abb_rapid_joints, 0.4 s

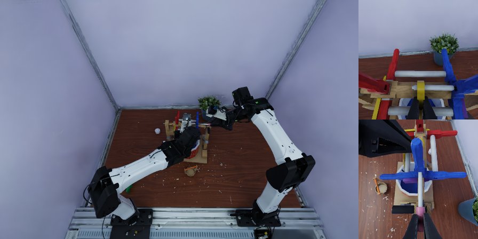R joints 15 103 112 -72 -38 -61, 360 -97 296, 17 68 -71, 98 -11 14, 11. L joints -53 89 72 -14 -43 -21, 351 32 280, 93 -9 -37, -10 -100 -1, 8. Camera -104 50 895, 64 3 -77, 1 -100 -3
T_ROB_R: MoveAbsJ [15.2,102.9,111.9,-72.1,-38.1,-61.4], vmax, fine, tool0;
T_ROB_R: g_MoveTo 10.6;
T_ROB_L: MoveAbsJ [-53.1,88.6,72.0,-14.3,-43.3,-21.2], vmax, fine, tool0;
T_ROB_L: g_MoveTo 7.5;

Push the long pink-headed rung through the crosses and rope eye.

T_ROB_R: MoveAbsJ [16.1,103.3,112.3,-71.7,-37.5,-60.7], vmax, fine, tool0;
T_ROB_R: g_MoveTo 0.0;
T_ROB_L: g_MoveTo 0.0;
